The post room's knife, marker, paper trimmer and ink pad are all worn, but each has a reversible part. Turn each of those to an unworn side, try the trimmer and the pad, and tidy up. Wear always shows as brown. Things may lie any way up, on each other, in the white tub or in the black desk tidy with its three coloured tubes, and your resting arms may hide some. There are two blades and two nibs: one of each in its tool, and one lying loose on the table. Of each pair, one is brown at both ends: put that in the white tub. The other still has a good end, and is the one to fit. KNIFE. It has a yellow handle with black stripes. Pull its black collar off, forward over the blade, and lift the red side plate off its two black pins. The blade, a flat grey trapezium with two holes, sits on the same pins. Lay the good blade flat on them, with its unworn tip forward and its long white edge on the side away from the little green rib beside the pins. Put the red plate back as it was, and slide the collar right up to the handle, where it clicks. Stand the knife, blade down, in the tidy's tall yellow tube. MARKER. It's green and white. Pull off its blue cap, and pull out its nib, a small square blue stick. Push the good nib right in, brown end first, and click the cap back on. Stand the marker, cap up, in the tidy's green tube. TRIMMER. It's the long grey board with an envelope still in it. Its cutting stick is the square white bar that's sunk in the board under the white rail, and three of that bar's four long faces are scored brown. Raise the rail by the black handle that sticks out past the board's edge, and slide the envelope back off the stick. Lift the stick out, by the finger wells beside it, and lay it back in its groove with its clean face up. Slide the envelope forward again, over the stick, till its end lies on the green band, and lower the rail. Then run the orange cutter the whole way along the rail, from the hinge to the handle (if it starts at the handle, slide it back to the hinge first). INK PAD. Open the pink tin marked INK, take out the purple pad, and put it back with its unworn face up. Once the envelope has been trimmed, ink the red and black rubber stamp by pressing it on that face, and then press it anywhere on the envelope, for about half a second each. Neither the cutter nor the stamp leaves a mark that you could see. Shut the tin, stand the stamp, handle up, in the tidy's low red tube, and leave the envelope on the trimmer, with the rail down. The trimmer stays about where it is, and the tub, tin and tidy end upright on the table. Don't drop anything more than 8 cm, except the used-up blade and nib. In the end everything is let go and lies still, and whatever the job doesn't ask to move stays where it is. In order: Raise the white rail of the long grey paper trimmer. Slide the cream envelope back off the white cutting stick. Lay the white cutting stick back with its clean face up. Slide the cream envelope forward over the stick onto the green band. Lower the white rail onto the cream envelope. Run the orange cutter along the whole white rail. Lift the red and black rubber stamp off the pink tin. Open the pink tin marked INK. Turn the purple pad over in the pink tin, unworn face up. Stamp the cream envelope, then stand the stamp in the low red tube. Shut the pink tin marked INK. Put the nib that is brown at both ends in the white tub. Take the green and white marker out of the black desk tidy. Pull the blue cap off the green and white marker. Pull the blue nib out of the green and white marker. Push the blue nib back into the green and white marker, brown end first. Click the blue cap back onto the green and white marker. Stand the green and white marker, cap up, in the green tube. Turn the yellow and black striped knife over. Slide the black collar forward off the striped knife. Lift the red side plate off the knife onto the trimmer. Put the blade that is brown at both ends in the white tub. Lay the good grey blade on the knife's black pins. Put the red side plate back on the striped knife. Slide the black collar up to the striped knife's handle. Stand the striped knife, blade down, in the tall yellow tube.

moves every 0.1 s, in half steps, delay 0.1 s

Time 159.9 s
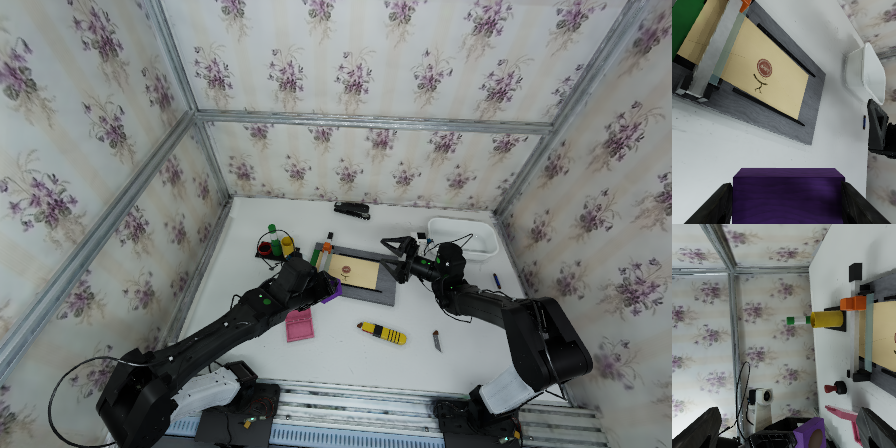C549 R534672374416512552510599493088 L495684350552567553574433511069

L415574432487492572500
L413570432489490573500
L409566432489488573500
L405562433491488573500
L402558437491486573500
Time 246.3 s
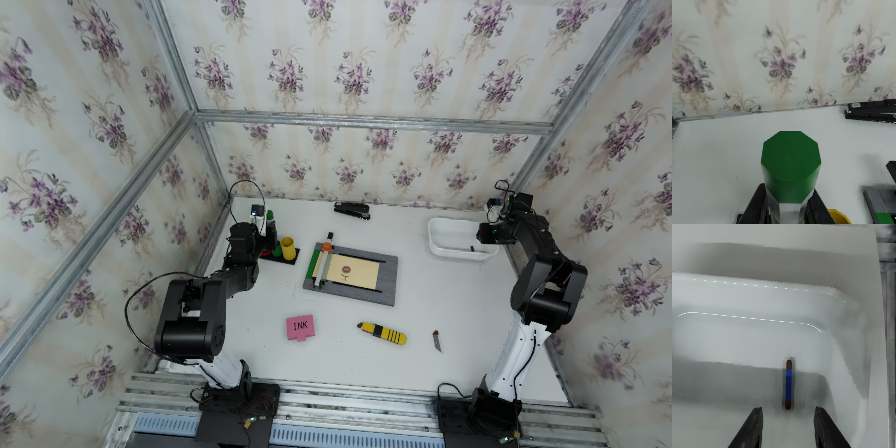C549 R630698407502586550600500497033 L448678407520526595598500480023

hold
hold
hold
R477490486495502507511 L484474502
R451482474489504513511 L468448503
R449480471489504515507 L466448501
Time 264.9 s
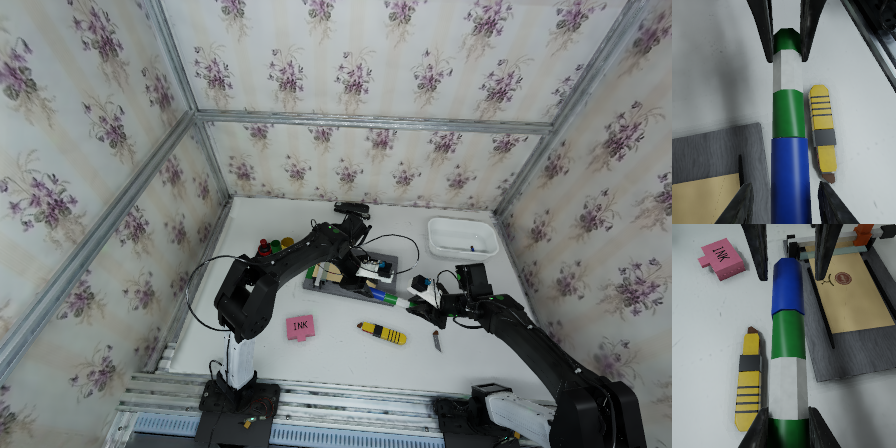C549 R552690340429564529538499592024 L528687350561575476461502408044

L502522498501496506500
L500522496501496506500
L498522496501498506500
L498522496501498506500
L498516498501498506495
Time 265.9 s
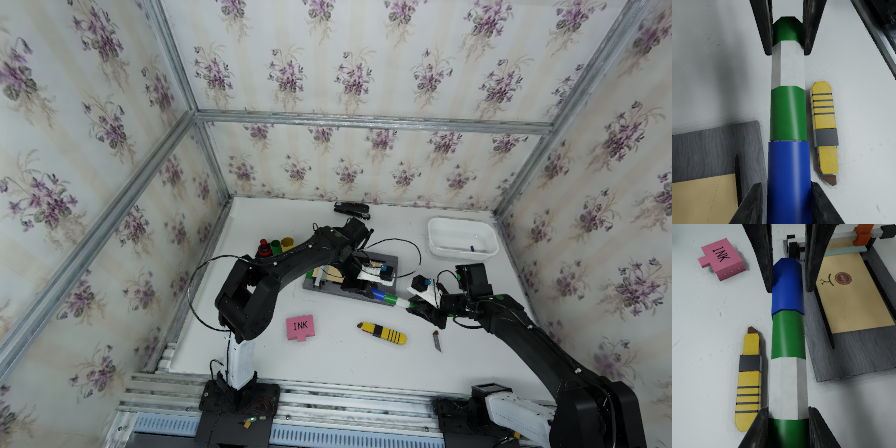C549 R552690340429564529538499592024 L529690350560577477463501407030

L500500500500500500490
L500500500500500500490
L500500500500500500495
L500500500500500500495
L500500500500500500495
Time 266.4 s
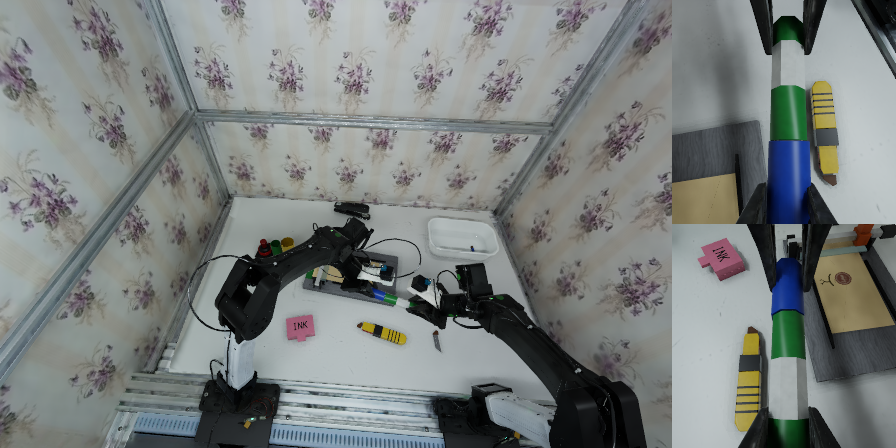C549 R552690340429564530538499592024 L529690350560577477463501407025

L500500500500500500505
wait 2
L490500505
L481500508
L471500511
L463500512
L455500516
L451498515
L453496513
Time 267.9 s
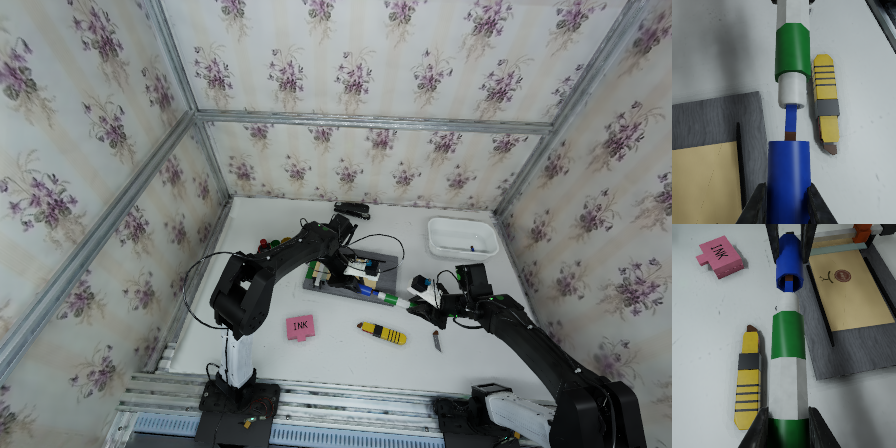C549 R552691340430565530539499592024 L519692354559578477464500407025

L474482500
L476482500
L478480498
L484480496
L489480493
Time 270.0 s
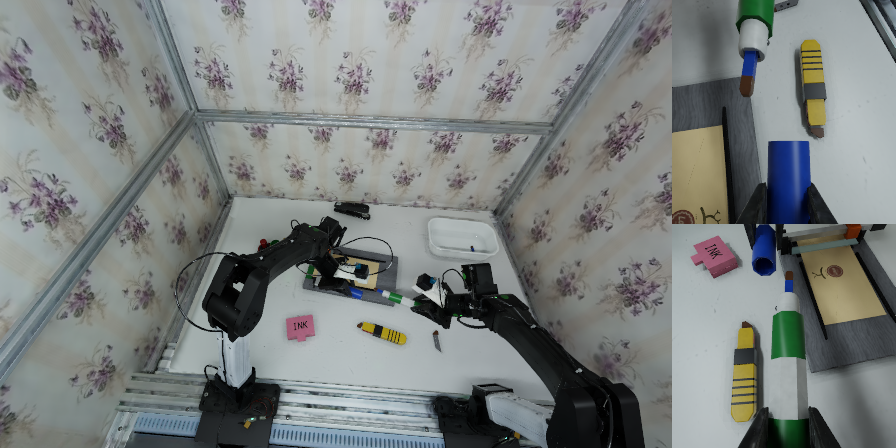C549 R557690341431565532543500591024 L512696351558577474463497407025

R537490488498500498490 L498556502509500493500
R527490487 L503540510511500493500
R515494489 L503532512509500493500
R505496489 L505528510507500493500
R499498490 L503526508508500495500
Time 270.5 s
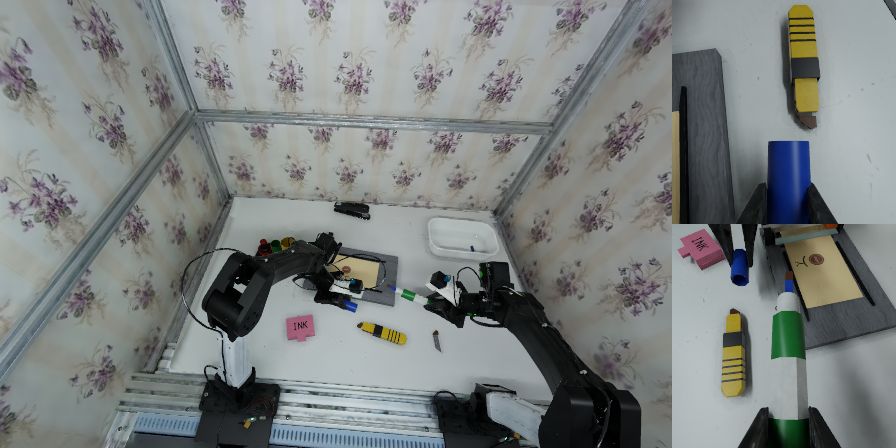C549 R564689341433566535545499589024 L510707348558577474463497407025

R499498494 L503526506506500495500
R500498496 L502524504
R500498496 L503522506
L503522506
L502524504
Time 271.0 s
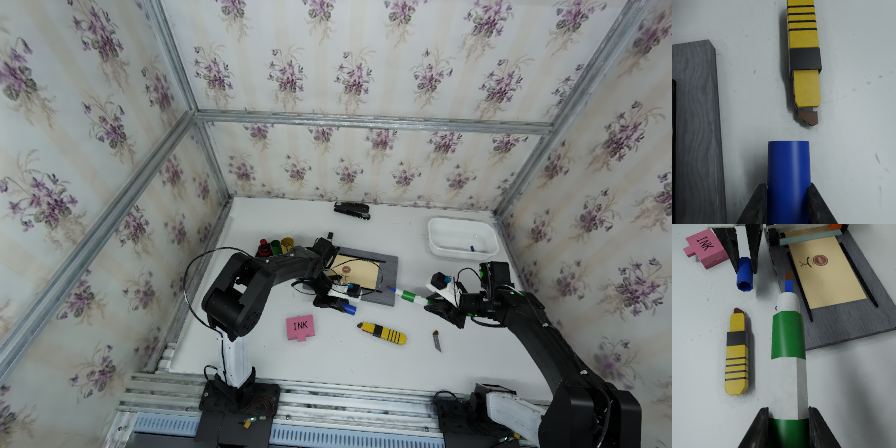C549 R564688340432566533544500590024 L509711348560576476463499407025

L502520504
L502518504
L503514506
L502512504
L502514504
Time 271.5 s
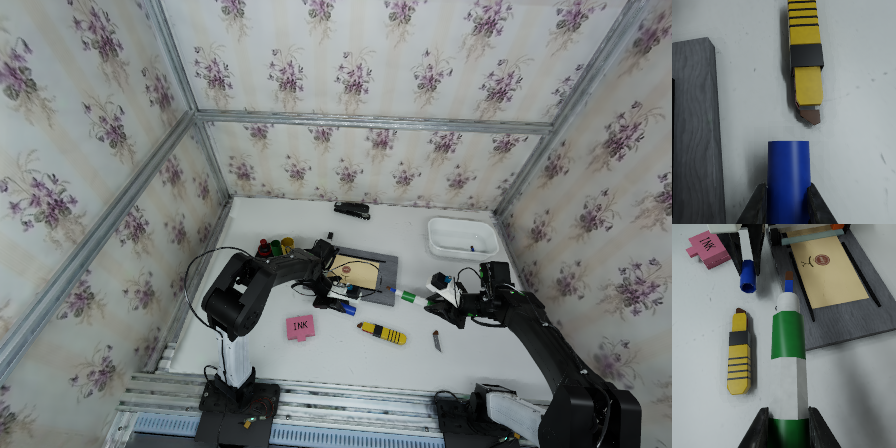C549 R564688340432566533544501590024 L509712348560576477463501407025

L502514502
L502512502
L500512500
L500508500
hold
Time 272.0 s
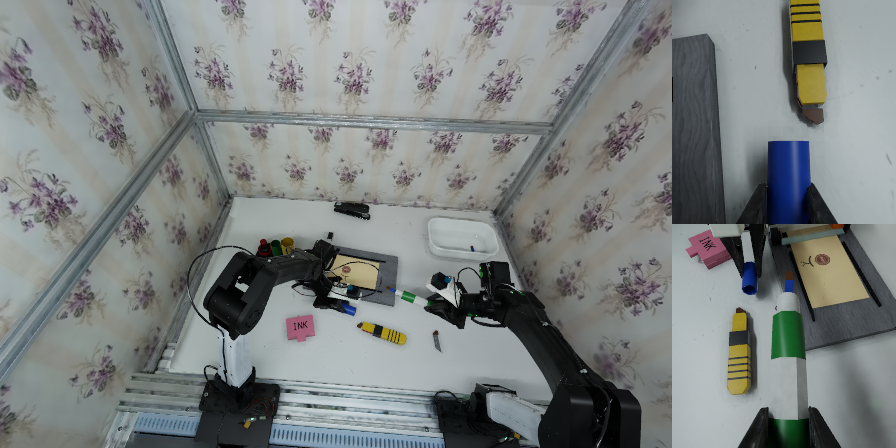C549 R564688340432566532544501590024 L509713348560576477463501407025

hold
L500512500
L500524500
L500530500
L500528500
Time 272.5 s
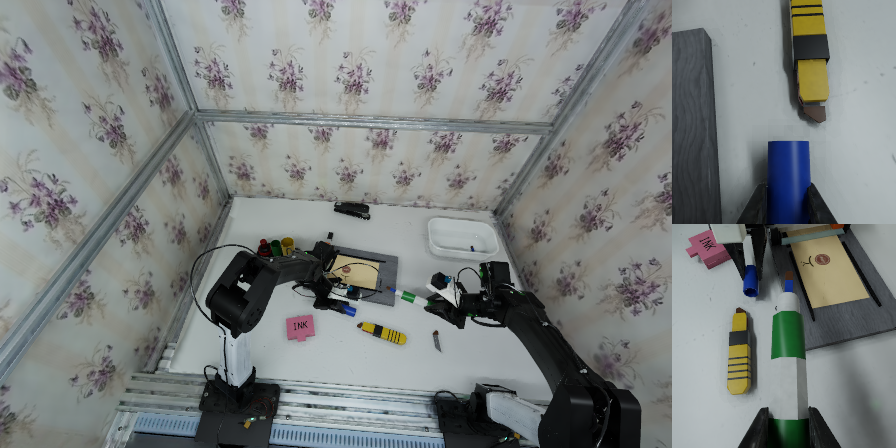C549 R564688340432566532544501590024 L509716348560576476463500407025

L502518502
L502512504
L502508504
L500508502
L498508500500500502521
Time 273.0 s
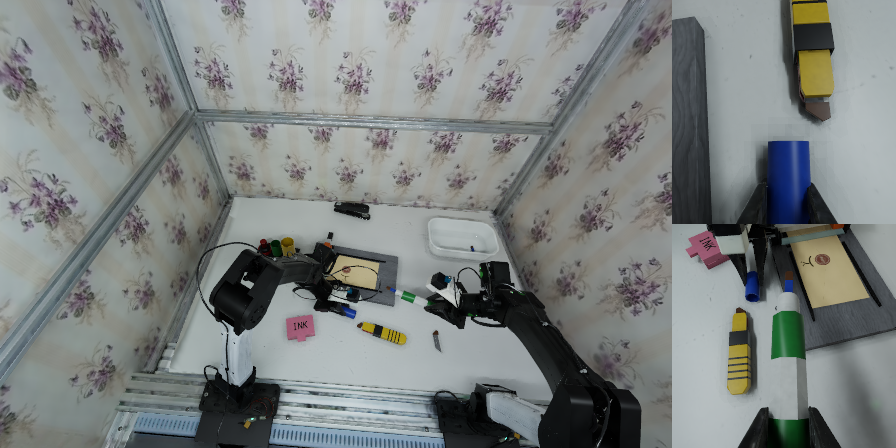C549 R564688340432566532544501590024 L509719348561576476463501407025

L498508500500500502521
L498508500500500504514
L498504500
hold
hold
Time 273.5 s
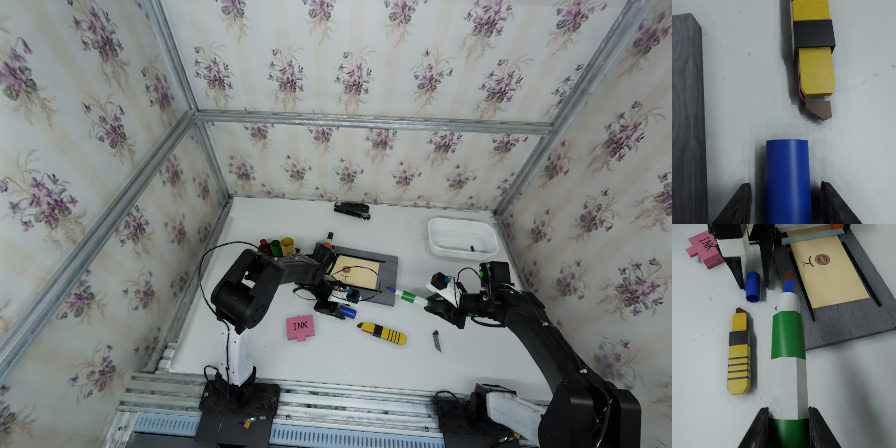C549 R564688340432566532544501590024 L509719348561576476463500407046

L496484502
L494464503
L483438508
L475412516
L480418520506500497500
L487442511
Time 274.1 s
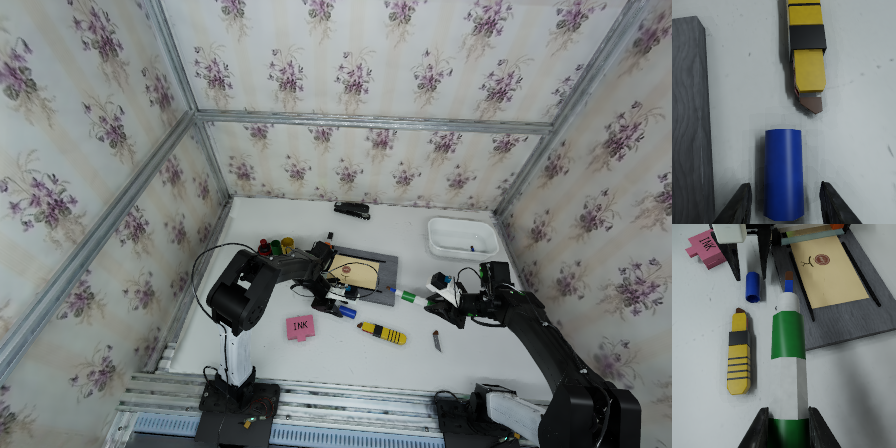C549 R564688340432566533544501590024 L507714349560577476463499407046

L494470499
L495480494
L498480500
L500480502
L503480506
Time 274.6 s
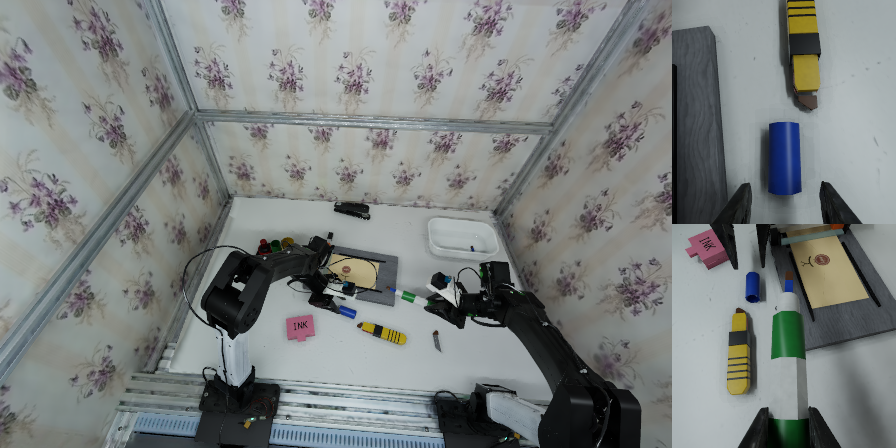C549 R564688340432566533544501590024 L505711349559577475462498407046

L503482508
L503486506
L500494504
hold
hold
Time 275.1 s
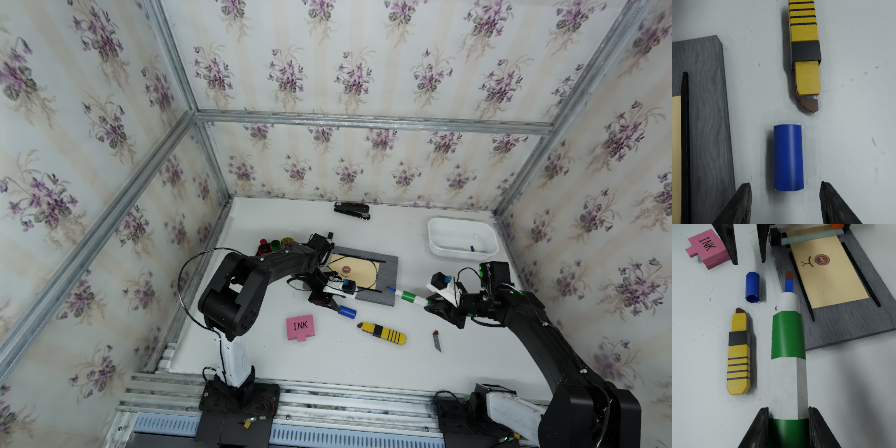C549 R564688340432566533544501590024 L506709350560577476462501407046

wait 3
R476502500500498500490 L516478502500500502500
R452506499500494500490 L532454503503500506500
R438508498502492500490 L547434504505500510500
R442516498500494500490 L550428497504500516500
R456518500 L540436494500498518500
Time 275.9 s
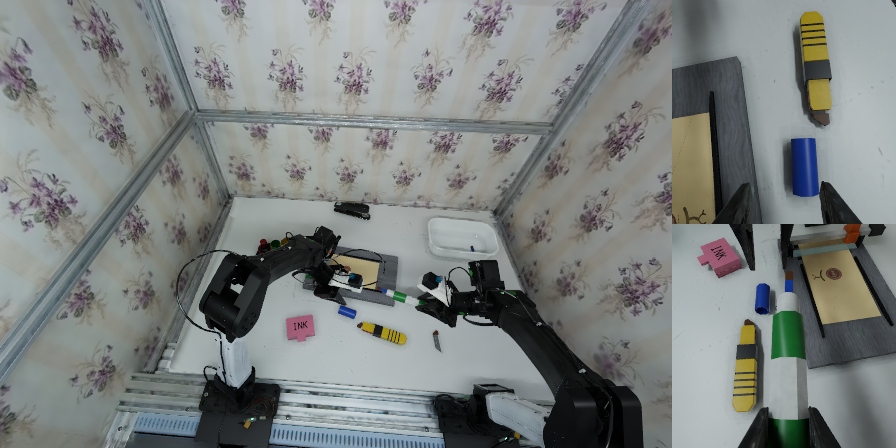C549 R557688340429564529538500592024 L511701352559578478461504408046

R476516504 L532440495498494518500
R490514505500506496490 L525454492496494520500
R502514504500506496490 L521466490496494520500
R504516498500504496490 L519480490494494521500
R502516496 L513496493492494519495
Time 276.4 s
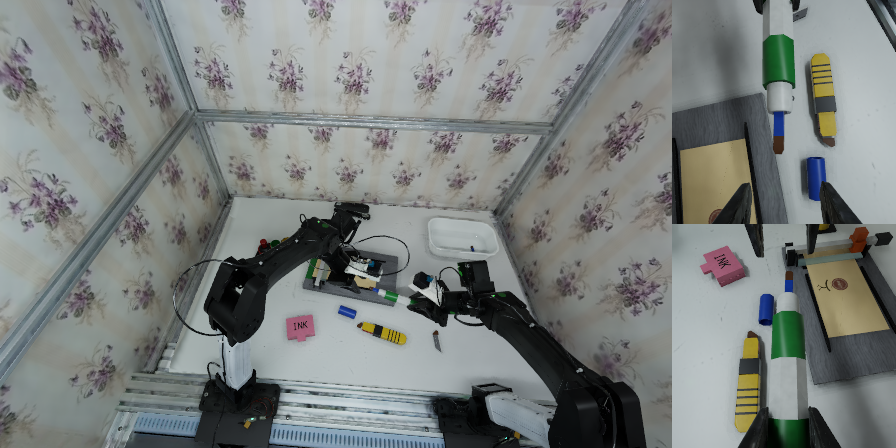C549 R552688341428563530538500592024 L520684353555581482460507409046

R504516496 L510506495492494519495
R502510496 L508510495492494517490
R500504498 L508508495493496515490
L510510495495496513490
L510510497495496513492
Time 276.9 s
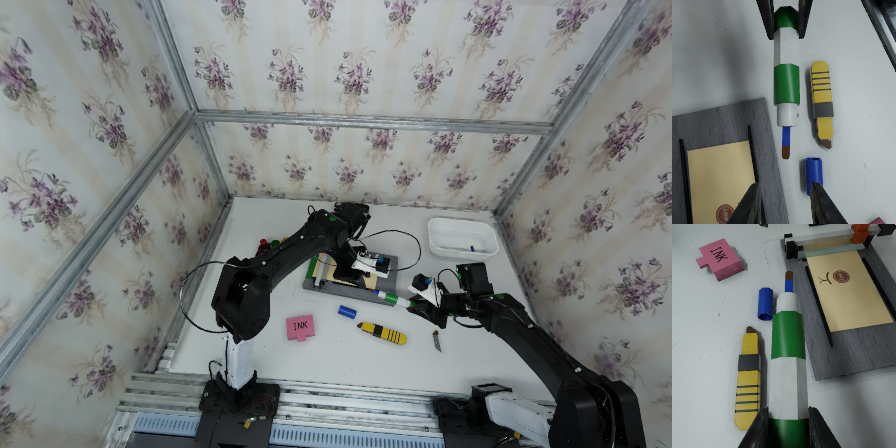C549 R552690340430565530539500592024 L522680353551584482461505408032

L510510499495498511495
L512512499495498511500
L508516499495498511500
L504522498495498511500
L504524498495498509500
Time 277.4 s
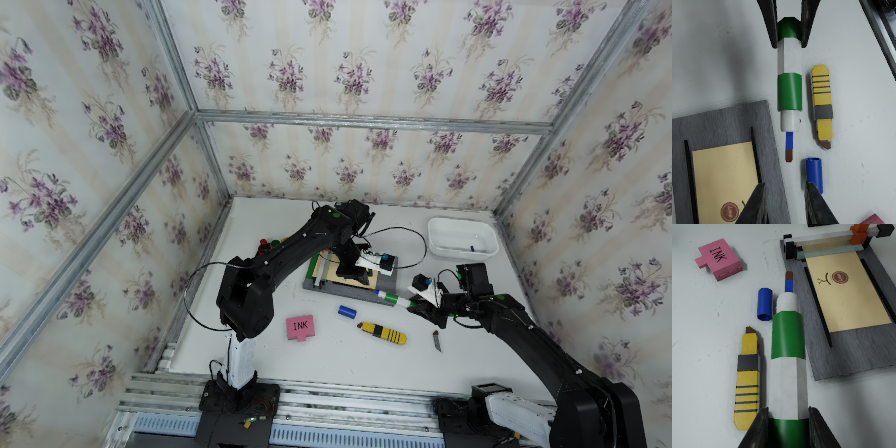C549 R552690340430565530539499592024 L524677353550585482461504408026

L504524500497496508500
L504524500497496506500
L504524500497498506500
L504522500496498504500
L502518502
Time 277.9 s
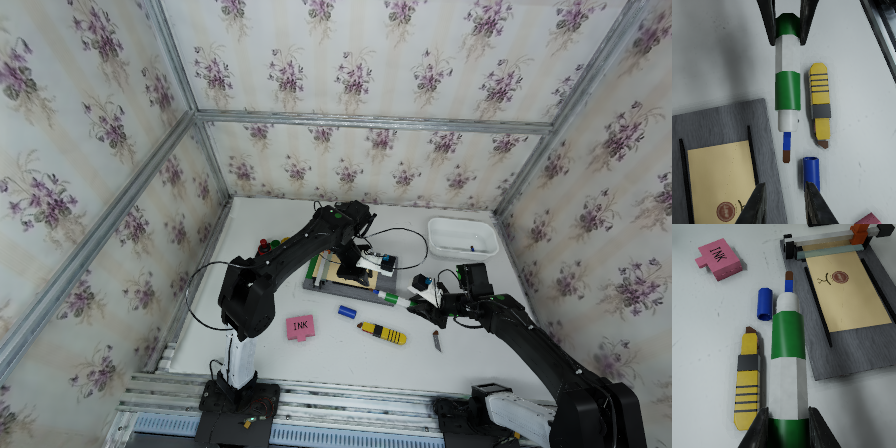C549 R552690340430565530539499592024 L524679352548586482462502408026

L502508502
L502504500
hold
hold
hold
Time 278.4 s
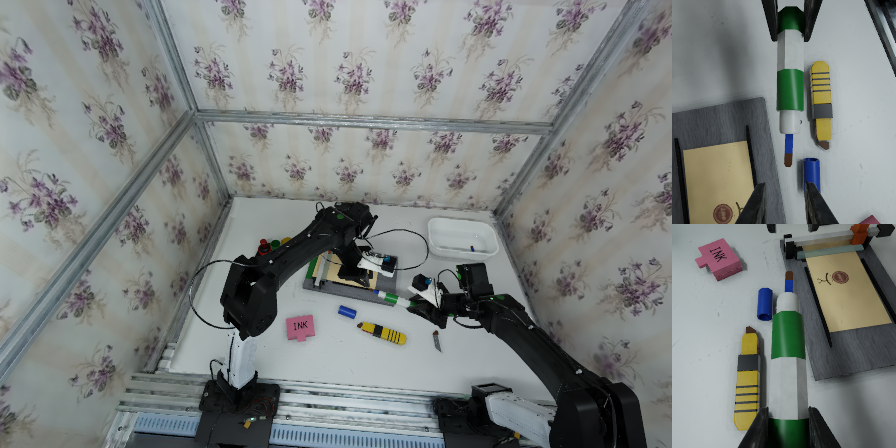C549 R552690340430565530539499592024 L524680353547586482463501407026

hold
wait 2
L508512495500502500500
L513524493
L515528493500504502500
L518526496
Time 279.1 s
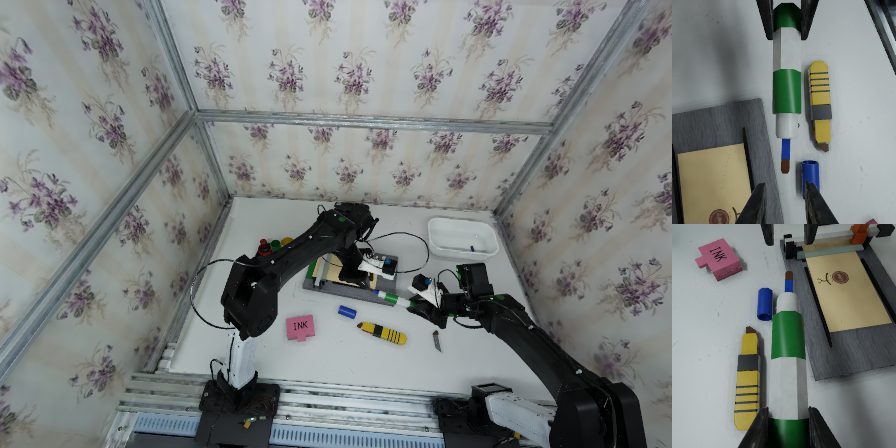C549 R552690340430565530539499592024 L525683351546586481461500408026

L516522500
L512520501
L510520501
L508516501502500500500
L508516501
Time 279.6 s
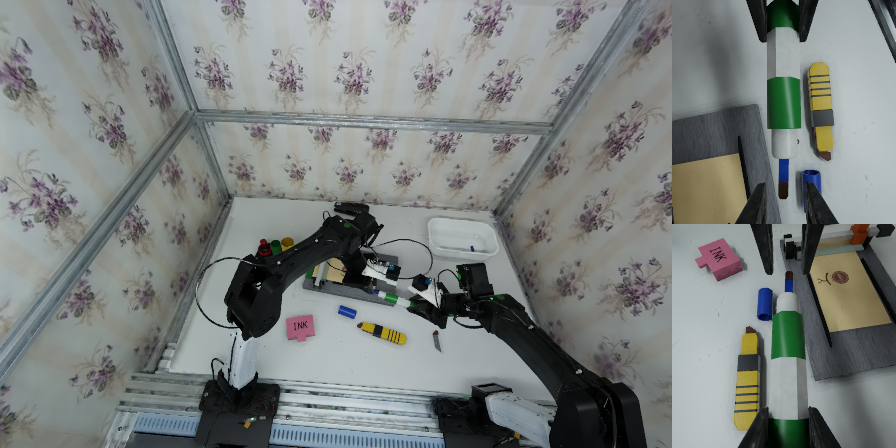C549 R552690340430565530539499592024 L527686350546587480460500408026

L508516501
L510516501
L508512501
L504508502
L502506504
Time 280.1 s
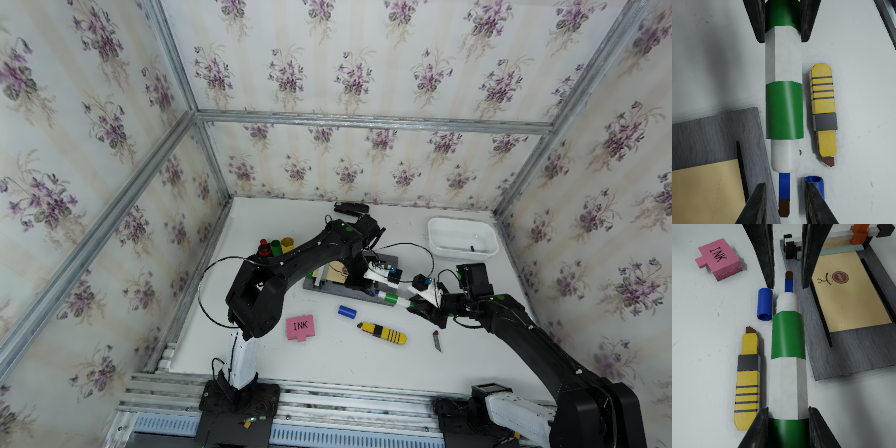C549 R552690340430565530539499592024 L529689350546587481460501408026

L500504504
L500504502
L500504502
L500504502500500502495
L500504502500500500495
L500500502500500500495
L500498500500500500495
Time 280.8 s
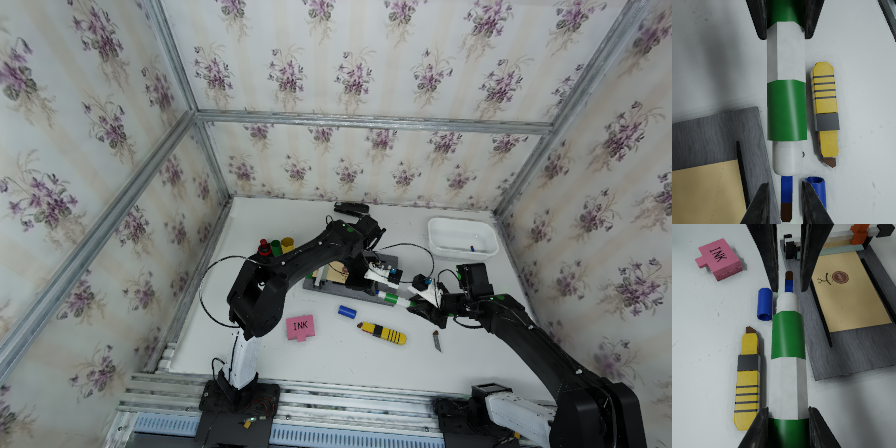C549 R552690340430565530539499592024 L529690350546587481460501408021

L500498500500500500495
L500498500500500500495
L500498500500500500495
L500498500500500500495
L500498500500500500495
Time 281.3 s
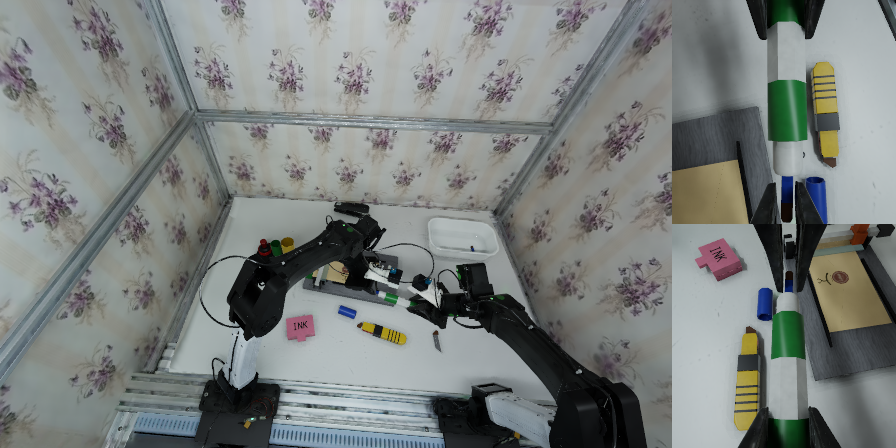C549 R552690340430565530539499592024 L529690350546587481460501408012

L500498500500500500495
L500498500500500500495
L500498500500500500495
L500498500500500500495
L500498500500500500495
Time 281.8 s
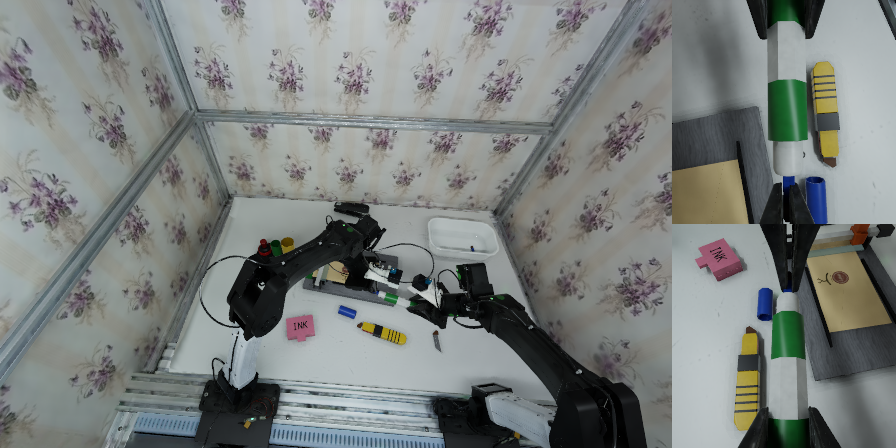C549 R552690340430565530539500592024 L529690350546587481460501408006

L500498500500500500508
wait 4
L494498503
L489498507
L483498508
L479498508
L475498512
L471498513
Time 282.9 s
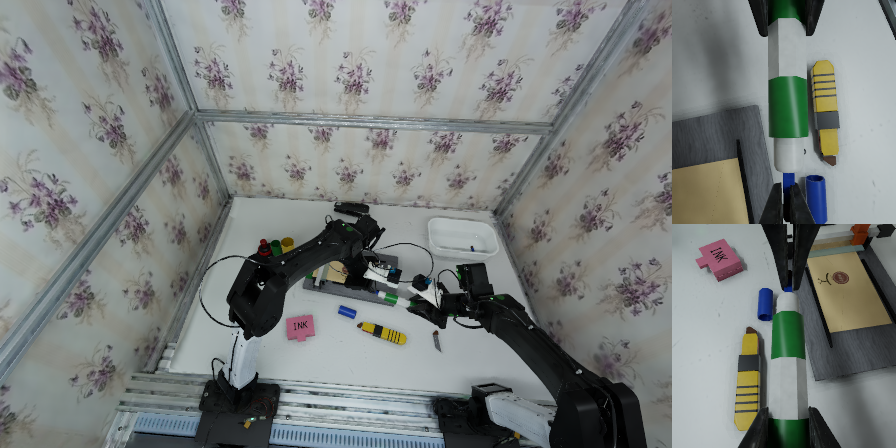C549 R552690340430565530539500592024 L528690351545587481460500408006

L469498511
L469498511
L471498511
L469498511
L469496511
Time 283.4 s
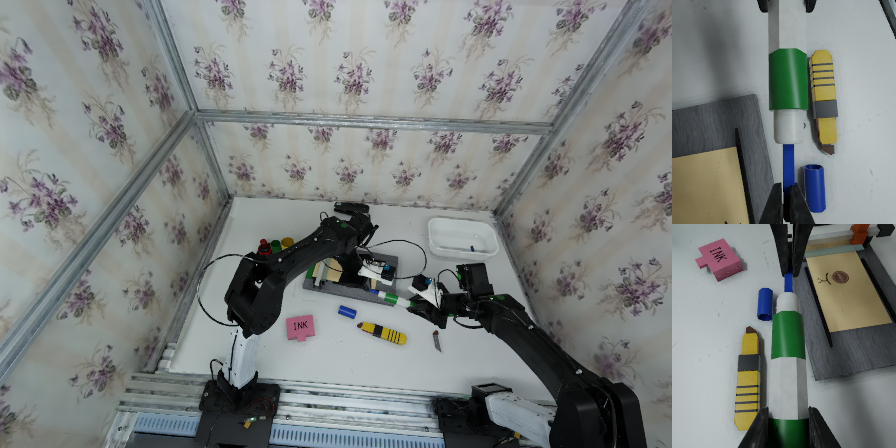C549 R552690340430565530539500592024 L524690352545587479460499408006

L467496511
L469492509
L472490505
L476488502504504498500
L480488498504504498500
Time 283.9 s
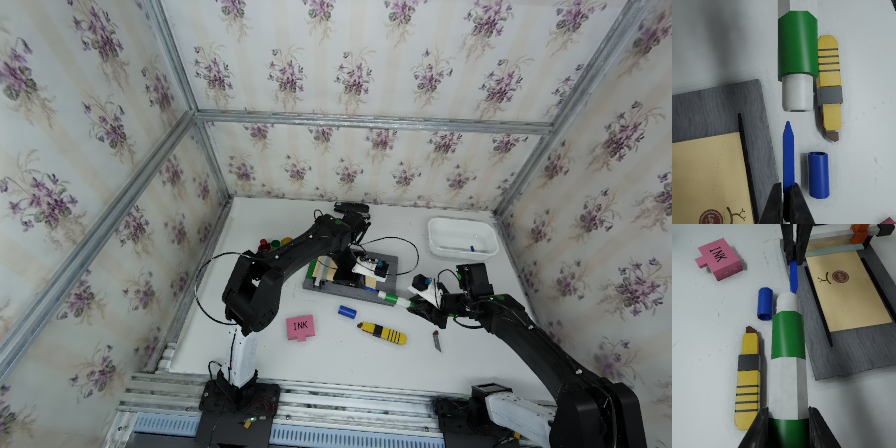C549 R552690340430565530539500592024 L521691355545587480461499408006

L485488495504504498500
L487486493
L489486493
L489486493
L489486495
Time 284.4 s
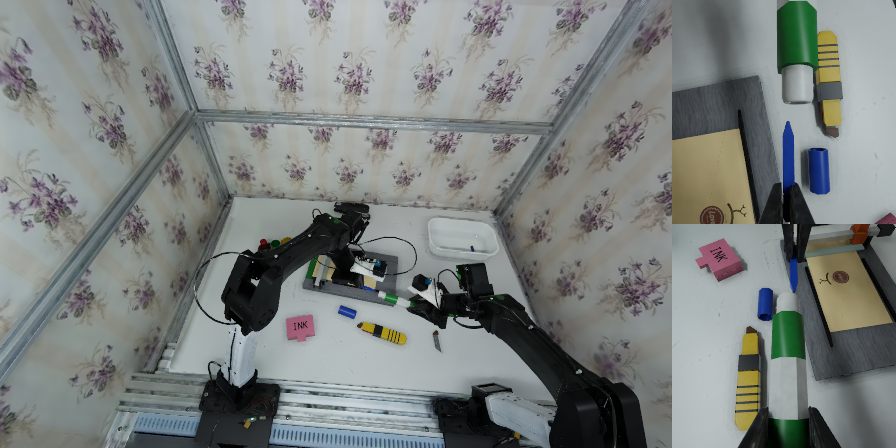C549 R552690340430565530539500592024 L520691356545587480460499408006

L492488497
L494490499
L498498498
hold
hold
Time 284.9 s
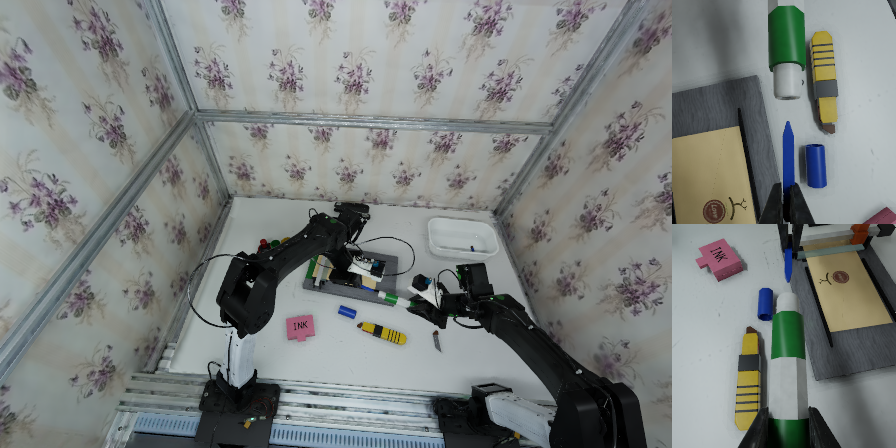C549 R552690340430565530539500592024 L518689355545587481460501409006

hold
hold
L475510512500498500490
L448518523500496500494
L444518525
L441514532502496498495
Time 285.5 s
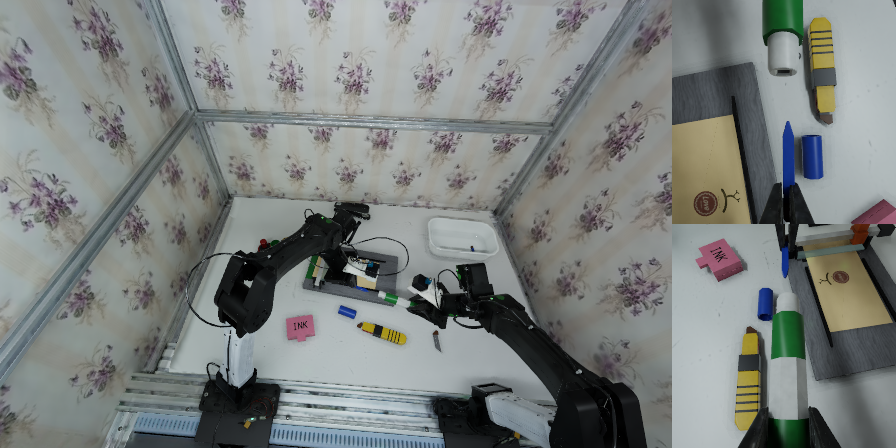C549 R552690340430565530539500592024 L513692356544587480462498408006

L443512532504498496495
L435516534504498496495
L452510527
L454510526504500496495
L450512527504500496495
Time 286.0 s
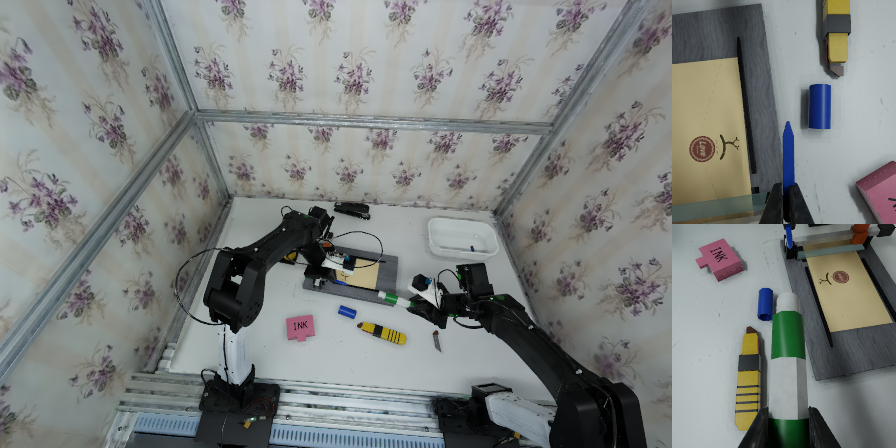C549 R552690340430565530539500592024 L499696363545588483467499406006

L437520530
L448516525
L448520525500500496495
L448528521498500498495
L436534524496498498495
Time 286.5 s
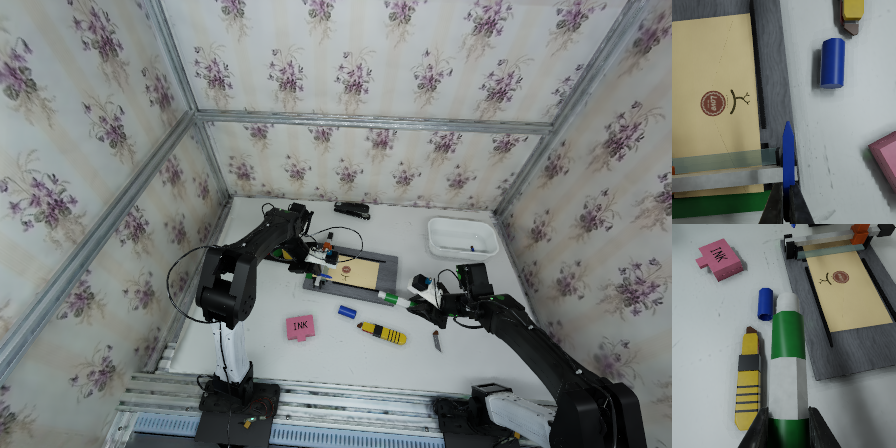C549 R552690340430565530539500592024 L487697370546588488469503405006

L447534517494498499495
L447540517492500499495
L445540517492500499495
L436544522490500499495
L448534519492498499495
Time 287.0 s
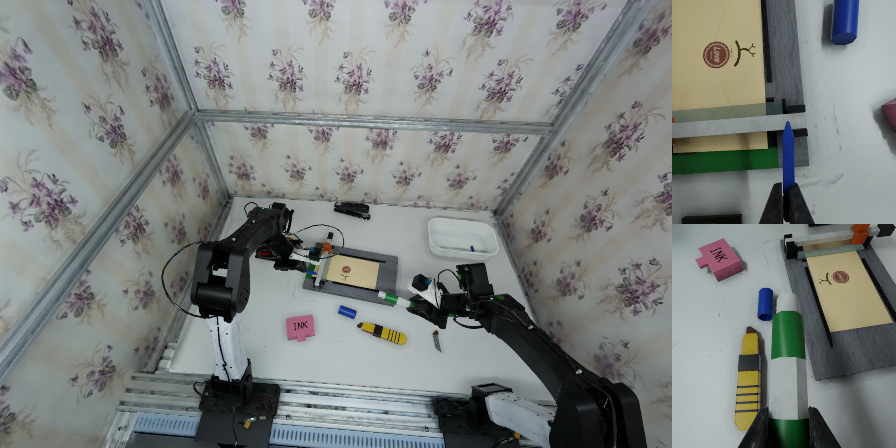C549 R552690340430565530539500592024 L474701375547588490473504404006

L448530523494500499495
L446526525496500500495
L435530532
L444530521494498501495
L457552512492500501495
